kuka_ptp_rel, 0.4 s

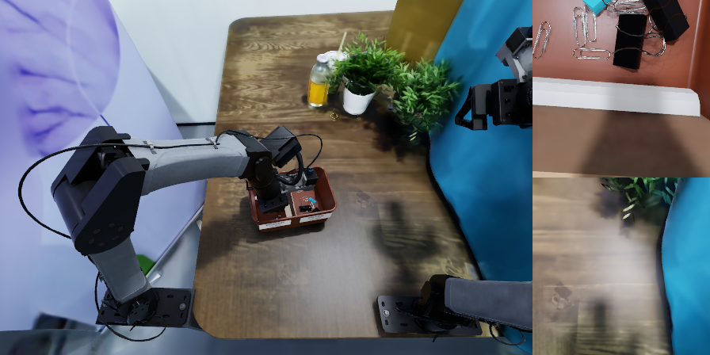R joints -13 77 99 -83 -6 -12, 277 -356 323, 49 0 -87, 0 -100 0, 89. L joints -48 107 73 -43 8 25, 242 11 57, 4 -24 -97, -96 -28 3, 30. Camera -73 4 667, 55 5 -84, 3 -100 -4

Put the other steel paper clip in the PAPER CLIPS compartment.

R: GRIP(90.6)
L: PTP_REL {A1 0.07, A2 2.79, A3 -2.77, A4 5.29, A5 -0.30, A6 -0.31}
L: GRIP(29.2)
